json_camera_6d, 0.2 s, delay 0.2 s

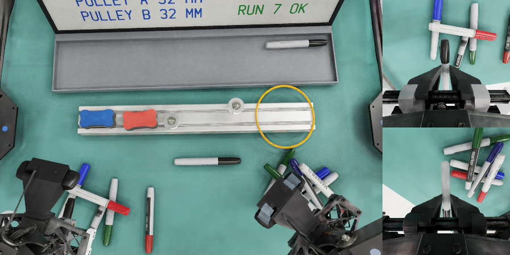R 207 194 576, 3 19 98, 65 -75 12, 12. L -238 187 582, -2 16 99, 98 21 -2, 13. Camera 681, -1 -20 -98
{"right": {"position": [0.207, 0.194, 0.576], "rotation": [-0.761, -0.632, 0.147, 0.648, -0.752, 0.122], "gripper": 0.012}, "left": {"position": [-0.238, 0.187, 0.582], "rotation": [0.211, -0.964, 0.165, 0.977, 0.211, -0.019], "gripper": 0.013}}

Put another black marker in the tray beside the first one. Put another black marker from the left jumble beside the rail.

{"right": {"position": [0.207, 0.194, 0.576], "rotation": [-0.761, -0.632, 0.147, 0.648, -0.752, 0.122], "gripper": 0.000}, "left": {"position": [-0.234, 0.189, 0.575], "rotation": [0.206, -0.963, 0.176, 0.979, 0.203, -0.034], "gripper": 0.000}}
